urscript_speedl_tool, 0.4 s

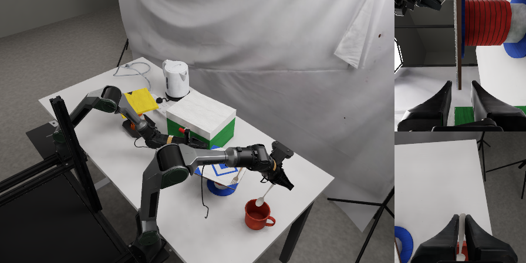R 276 848 693, 46 82 34, 60 0 -80, 9. L 25 926 910, 97 1 -23, 0 100 0, 26. Camera 1037, 0 68 74, 100 0 0

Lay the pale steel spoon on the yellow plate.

speedl(in_tool([0.004, 0.001, -0.001, 0.00, 0.00, 0.00]), a=5) # right
rq_move(255) # right
speedl(in_tool([0.000, 0.000, 0.000, 0.00, 0.00, 0.00]), a=5) # left
rq_move(189) # left
